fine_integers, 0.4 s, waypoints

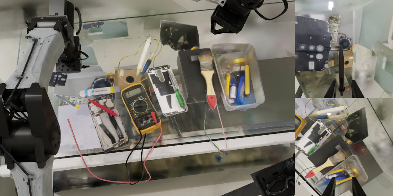R 375 -224 213, 26 13 -96, 65 -76 7, 28. L 524 145 29, 27 0 -96, 93 -27 26, 26. Camera 20 93 740, 40 -15 -90, -35 -94 0
37546,-22422,21348,-28776,-10800,-4603,2832,52431,14500,2873,23607,17821,3241,2605

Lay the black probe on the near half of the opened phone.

37556,-22419,21361,-28770,-10827,-4616,2812,52301,14571,1321,23769,17926,3087,2592
